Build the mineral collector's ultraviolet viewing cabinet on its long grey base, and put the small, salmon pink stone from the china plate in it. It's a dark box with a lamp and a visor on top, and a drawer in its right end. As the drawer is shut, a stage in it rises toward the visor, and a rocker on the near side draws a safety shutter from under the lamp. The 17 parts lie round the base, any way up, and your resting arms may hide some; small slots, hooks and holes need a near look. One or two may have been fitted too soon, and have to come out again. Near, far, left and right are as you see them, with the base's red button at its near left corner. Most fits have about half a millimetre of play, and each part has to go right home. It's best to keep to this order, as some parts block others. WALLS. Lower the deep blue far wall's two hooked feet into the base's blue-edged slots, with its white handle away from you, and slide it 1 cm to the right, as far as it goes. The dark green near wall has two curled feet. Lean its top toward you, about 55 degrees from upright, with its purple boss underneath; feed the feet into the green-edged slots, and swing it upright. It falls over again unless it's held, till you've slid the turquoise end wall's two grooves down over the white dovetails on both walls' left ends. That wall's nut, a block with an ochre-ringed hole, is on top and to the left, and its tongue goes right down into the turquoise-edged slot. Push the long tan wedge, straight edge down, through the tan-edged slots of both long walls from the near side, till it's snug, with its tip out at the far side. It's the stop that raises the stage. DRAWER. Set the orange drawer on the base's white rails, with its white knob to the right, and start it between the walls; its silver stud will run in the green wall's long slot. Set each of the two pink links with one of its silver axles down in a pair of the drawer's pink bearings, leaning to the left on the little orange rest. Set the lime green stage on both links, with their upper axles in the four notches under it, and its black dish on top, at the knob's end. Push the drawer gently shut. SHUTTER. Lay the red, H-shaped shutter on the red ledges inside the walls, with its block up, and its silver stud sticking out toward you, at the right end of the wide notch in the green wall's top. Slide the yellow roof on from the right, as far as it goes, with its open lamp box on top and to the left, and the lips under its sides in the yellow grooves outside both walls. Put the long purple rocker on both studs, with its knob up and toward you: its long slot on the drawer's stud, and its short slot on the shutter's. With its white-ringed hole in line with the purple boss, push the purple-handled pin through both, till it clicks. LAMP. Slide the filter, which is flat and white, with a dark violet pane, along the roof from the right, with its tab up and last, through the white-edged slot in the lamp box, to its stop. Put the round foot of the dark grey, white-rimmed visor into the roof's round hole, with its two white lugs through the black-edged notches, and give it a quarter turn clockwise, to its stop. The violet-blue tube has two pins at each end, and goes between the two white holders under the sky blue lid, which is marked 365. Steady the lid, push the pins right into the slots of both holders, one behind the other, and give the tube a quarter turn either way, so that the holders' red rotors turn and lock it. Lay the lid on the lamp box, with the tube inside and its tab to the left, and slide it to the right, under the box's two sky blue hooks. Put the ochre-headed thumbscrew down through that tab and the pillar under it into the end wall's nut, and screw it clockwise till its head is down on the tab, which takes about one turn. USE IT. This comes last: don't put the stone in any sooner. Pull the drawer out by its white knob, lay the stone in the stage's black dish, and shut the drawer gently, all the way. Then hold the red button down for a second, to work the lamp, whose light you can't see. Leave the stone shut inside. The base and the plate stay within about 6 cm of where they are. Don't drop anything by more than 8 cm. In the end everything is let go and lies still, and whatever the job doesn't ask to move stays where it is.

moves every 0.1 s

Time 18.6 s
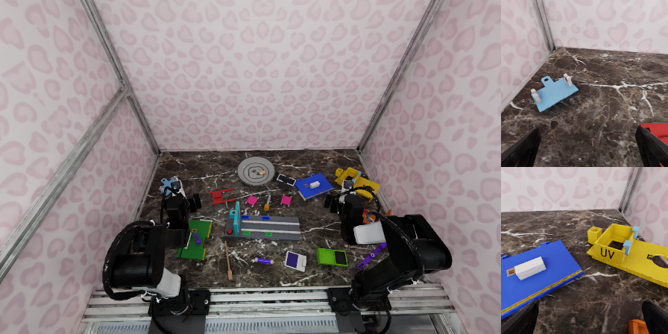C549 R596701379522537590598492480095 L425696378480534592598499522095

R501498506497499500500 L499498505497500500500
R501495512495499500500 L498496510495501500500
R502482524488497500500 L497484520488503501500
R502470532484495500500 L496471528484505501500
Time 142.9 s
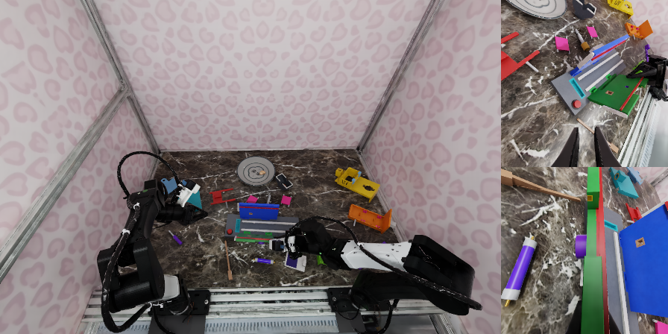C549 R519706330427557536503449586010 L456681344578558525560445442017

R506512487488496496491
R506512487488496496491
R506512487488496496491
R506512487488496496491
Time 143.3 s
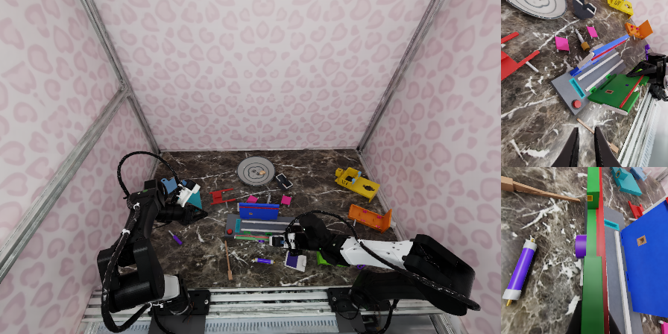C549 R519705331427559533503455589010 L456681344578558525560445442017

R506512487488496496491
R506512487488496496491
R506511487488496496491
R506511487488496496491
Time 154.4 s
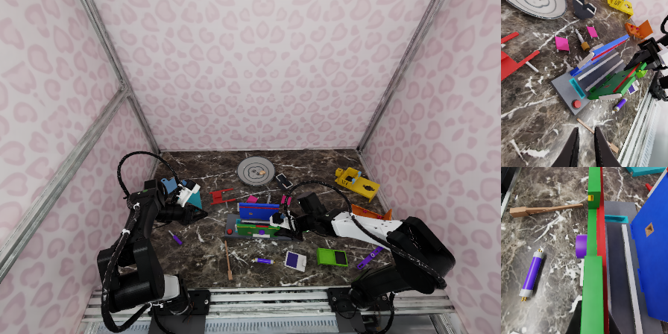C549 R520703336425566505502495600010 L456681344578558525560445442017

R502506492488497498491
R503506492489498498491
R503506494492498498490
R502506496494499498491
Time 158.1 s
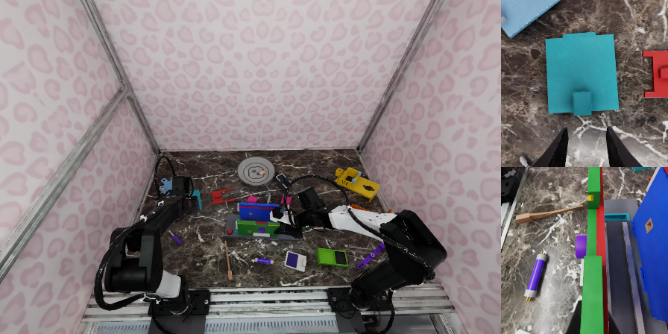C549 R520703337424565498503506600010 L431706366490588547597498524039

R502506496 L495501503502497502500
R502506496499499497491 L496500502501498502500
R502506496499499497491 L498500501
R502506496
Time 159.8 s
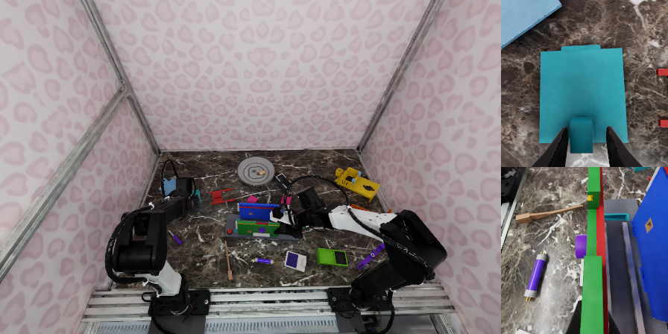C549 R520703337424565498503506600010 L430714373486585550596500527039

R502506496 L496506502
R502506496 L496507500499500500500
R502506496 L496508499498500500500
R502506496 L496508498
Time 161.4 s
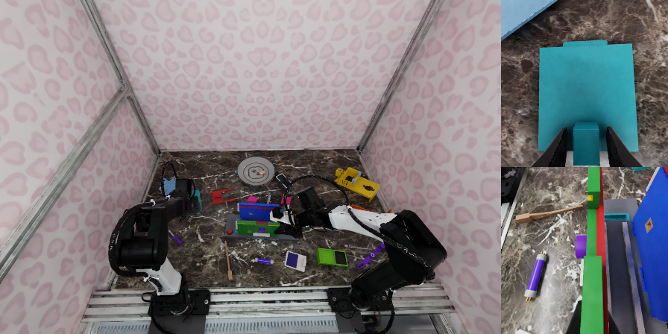C549 R520703337424565498503506600010 L428717373486586549596500527039

R502506496
R502505496 L500500500499500499460
R502505496 L500500500499500499460
R502506496 L500500500499500500480
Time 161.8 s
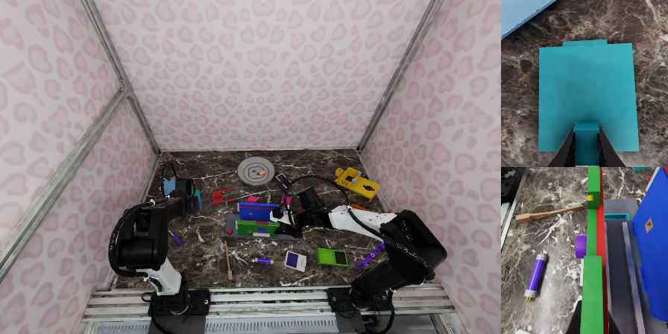C549 R520703337424565498503506600010 L428717373487586549596500527022

R502506496 L500500500499500500479
R502506496 L500500500499500500478
R502506496 L500500500499500500478
R502506496
R502506496
R502506496
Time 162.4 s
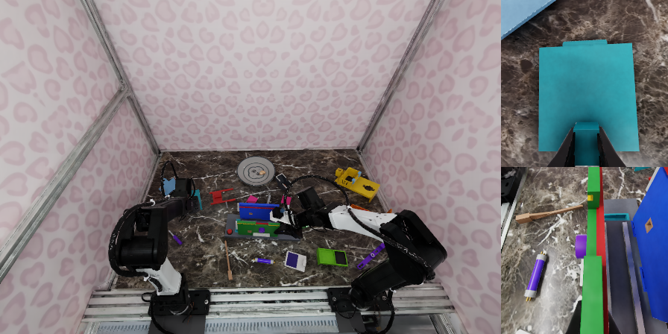C549 R520703337424565498503506600010 L428716373487587548596500527022

R502506496
R502506496
R502505496
R502505496
R502505496
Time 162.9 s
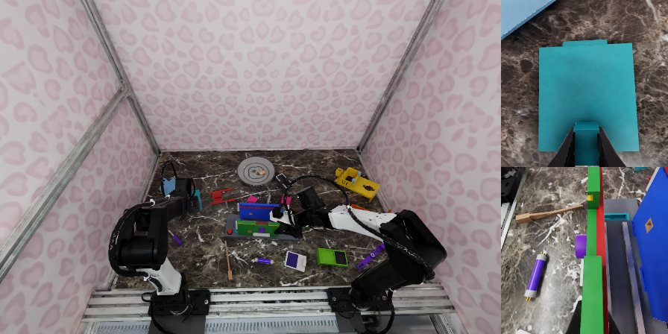C549 R520703337424565498503506600010 L428716373487587548596500527022

R502505496
R502505496
R502505497
R502505497
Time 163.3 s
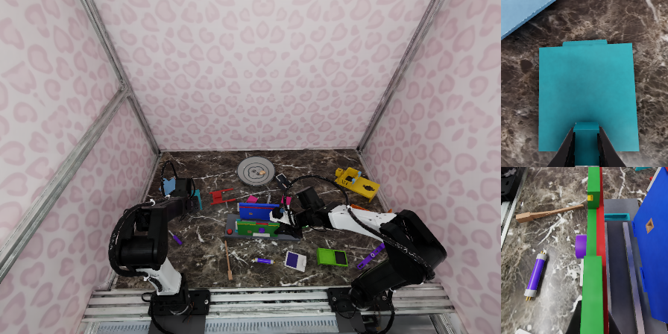C549 R520703337425566498502505600010 L428716373487587548596500527022

R502505497
R502505497 L501498490495500500490
R502505497 L501496480490500500490
R502505497 L502482487494500500490
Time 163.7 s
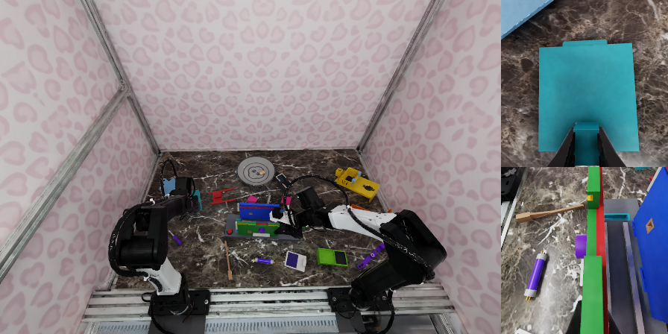C549 R520703337425566498502505600010 L428716373487588545596501527022

R502505497 L502468495499501500490
R502505497 L502465500503501500490
R502505497 L502462509508501500490
R502505497 L501468512509500501490
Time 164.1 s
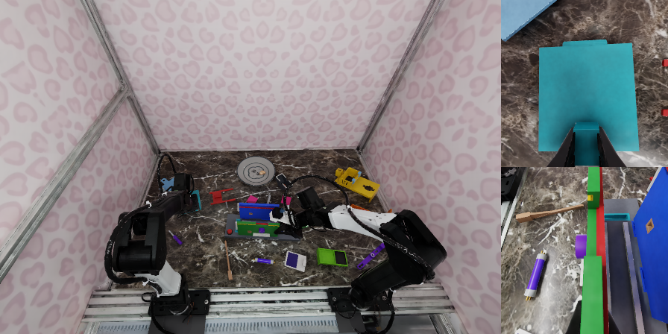C549 R520703337425566498502505600010 L429711371487590542596501527022

R502505497 L501475511508500501490
R502505497 L522484489496493484490
R502505497 L542490469485486467490
R502505497 L559473465479478455490
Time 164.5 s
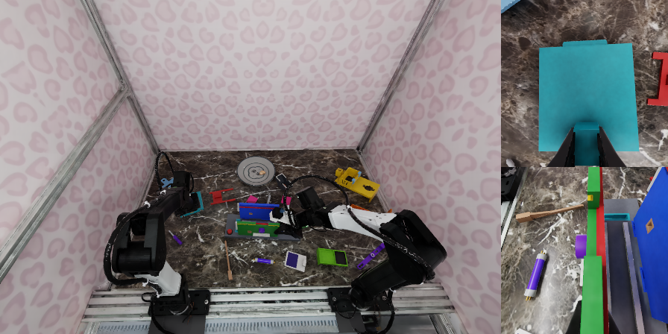C549 R520703337425566498502505600010 L434710367498594533594490534022

R502505497 L568457466476473449490
R502505497 L571439472474469449490
R502505497 L571431472471468449490
R502505497 L569431467466469451490
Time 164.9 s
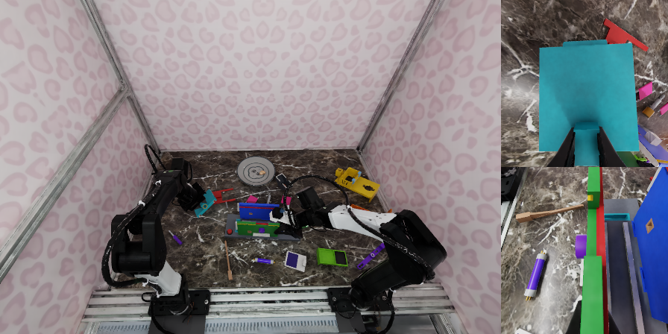C549 R520703337425566498502505600010 L451693363535591520567461563022

R502505497 L566434464461469452490
R502505497 L561438462456471454490
R502505497 L558438463452472456490
R502505497 L550441467454476461490
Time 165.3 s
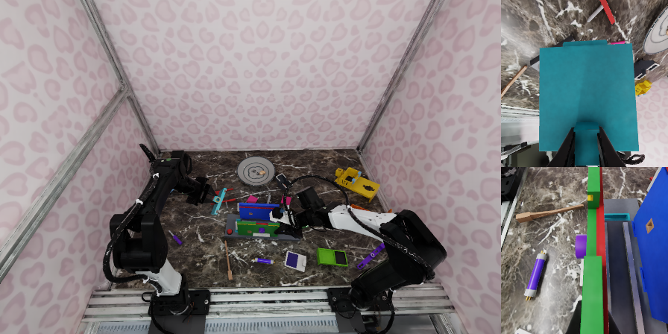C549 R520703337425566498502505600010 L467676356567574505529468590022

R502505497 L544444472457479465490
R502505497 L534453478465485473490
R502505497 L526460484472489478490
R502505497 L519469489481493484490
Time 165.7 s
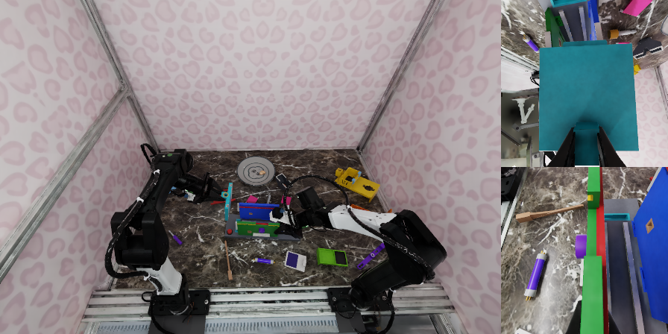C549 R520703337425566498502505600010 L475666353582557497510491599022

R502505497 L514476491487496489490
R502505497 L511482492491498492490
R502505497 L509485492494499493490
R502505497 L510493495497499494490
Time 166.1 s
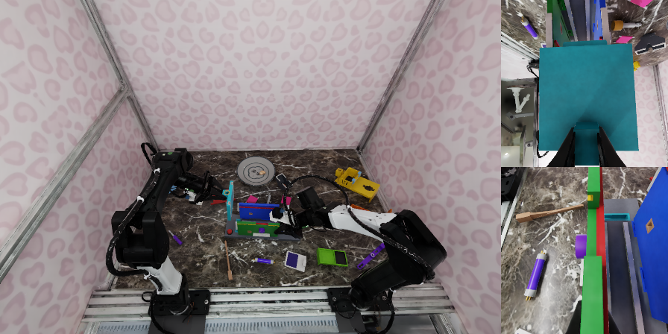C549 R520703337425566498502505600010 L476664352584554496507497600022

R502505497 L511499498499499494490
R502505497 L512503495498499495490
R502505497 L511505490496500495490
R502505497 L509499490497500495490
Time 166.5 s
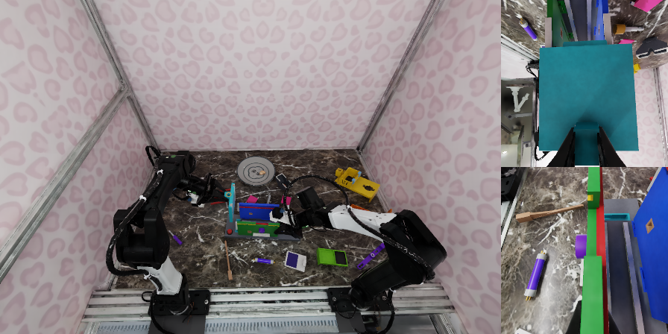C549 R520703337425566498502505600010 L477667352584554495506499600022

R502505497 L508493491498500495490
R502505497 L507490493499500495490
R502505497 L507489492499500495490
R502505497 L507489492499500495490
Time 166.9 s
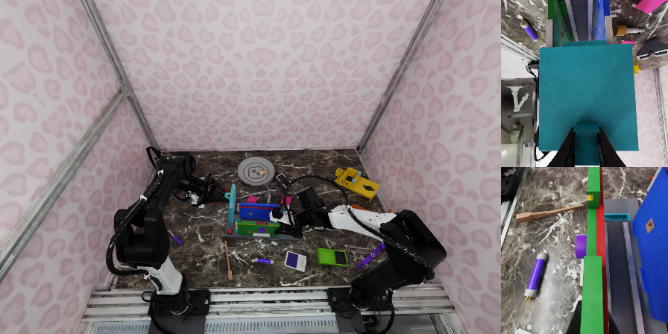C549 R520703337425566498502505600010 L478668352584554495506500600022

R502505497 L507489492499500495490
R502505497 L506490492499500495490
R502505497 L504491494500500496490
R502505497 L502494496
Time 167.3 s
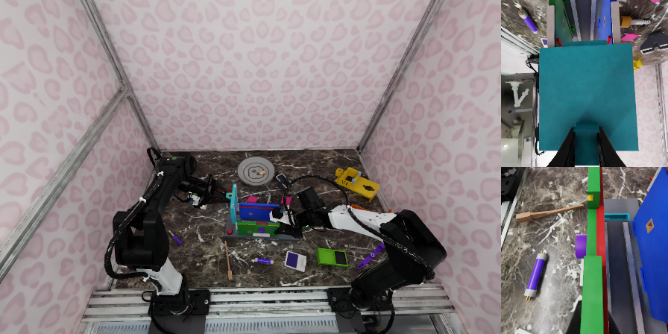C549 R520703337425566498502505600010 L479666351586550495506500600022

R502505497 L501497498
R502505497
R502505497
R502505497
R502505497 L500503499
R502505497 L501505499500501502490
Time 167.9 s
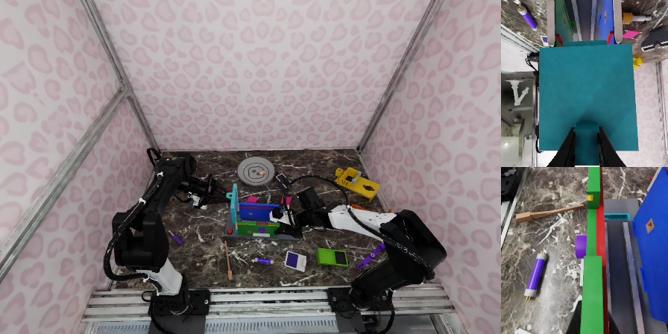C549 R520703337425566498502505600010 L479665350587549494506500600022

R502505497 L501504500
R502505497 L500502501
R502505497 L499502502
R502505497 L498502502
R502505497 L498502502
R502505497 L498502502
R502505497 L498503503
R502505497 L498505505
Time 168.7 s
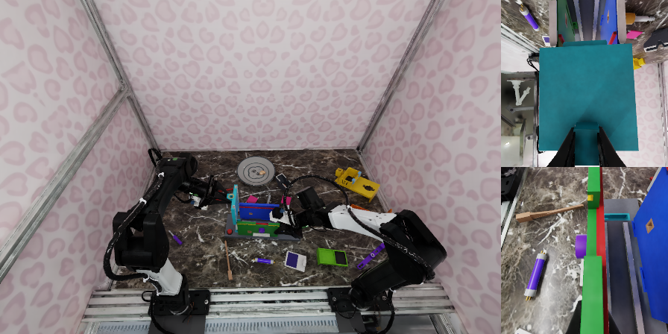C549 R520703337425566498502505600010 L480666350587550494507500600022

R502505497 L498505504
R502505497 L499505503
R502505497 L500504501
R502505497 L500504500
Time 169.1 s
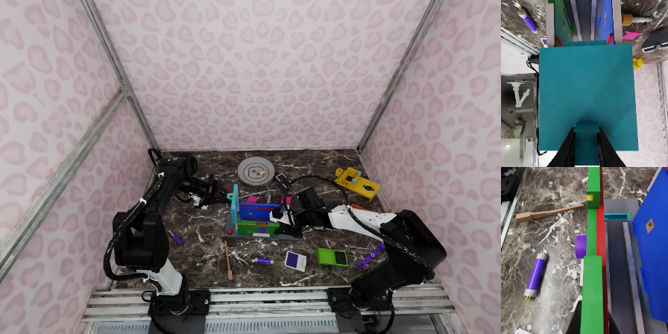C549 R520703337425566498502505600010 L480666350586550494507499600022

R502505497 L500505500
R502505497 L500505499
R502505497 L500505498
R502505497 L500505498
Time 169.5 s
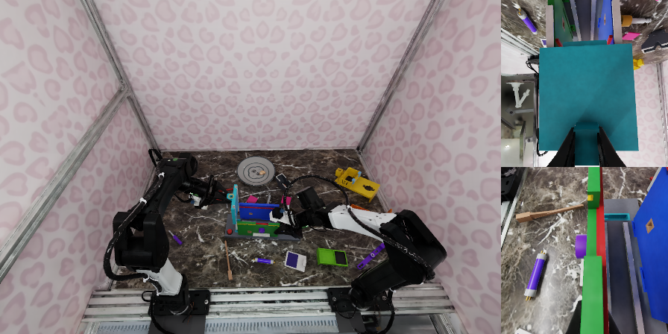C549 R520703337425566498502505600010 L480667350586550494507499600022

R502505497 L499505500
R502505497 L498504502500499500490
R502505497 L499505502
R502505497 L500507502
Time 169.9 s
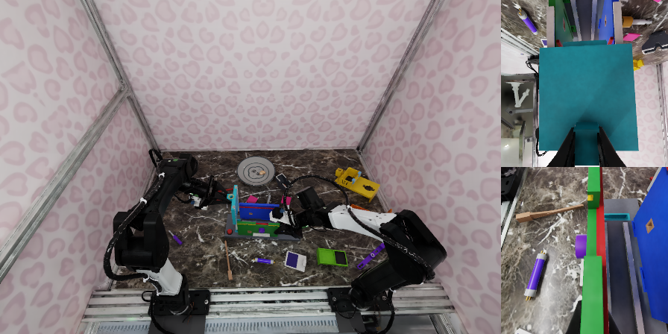C549 R520703337425566498502505600010 L480667350586550494507500600022

R502505497 L501508500
R502505497 L501508499500501500490
R502505497 L500506500
R502505497 L500505500
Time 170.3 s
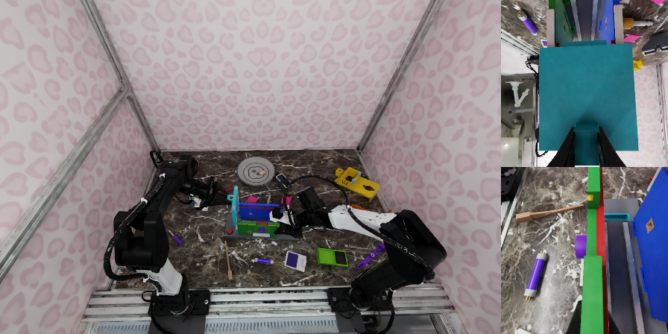C549 R520703337425566498502505600010 L480668350587550494506500600022

R502505497 L500505500
R502505497 L500505500
R502505497 L500505500
R502505497 L500505500
R502505497 L499505500
R502505497 L499504500
R502505497 L499503500
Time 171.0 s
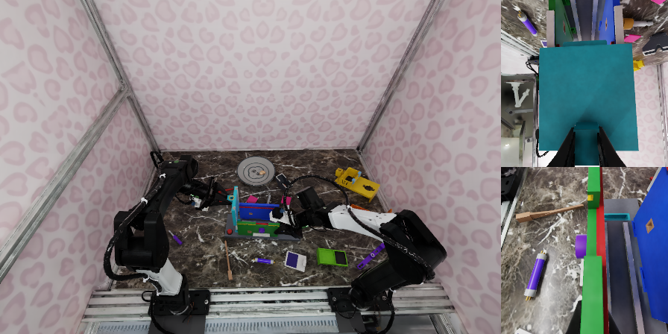C549 R520703337425566498502505600010 L480669350587550494507500600022

R502505497 L499503500
R502505497 L499503500
R502505497 L499503500
R502505497 L500502500
